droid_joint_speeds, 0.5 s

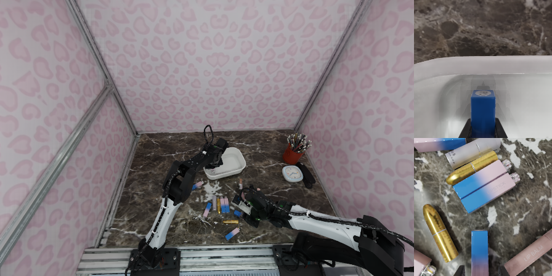R joints 50 67 28 -22 -3 -10, 164 -98 49, 26 40 -88, 86 -50 3, 32. L joints -35 138 114 -51 -14 -47, 454 42 24, 33 7 -94, 25 -97 2, 19. Camera -90 77 893, 66 -1 -75, -2 -100 -1

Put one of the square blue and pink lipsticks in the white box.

[0.00, 0.00, 0.00, 0.00, 0.00, 0.00, 0.66, 0.00, 0.00, 0.00, 0.00, 0.00, 0.00, 0.86]
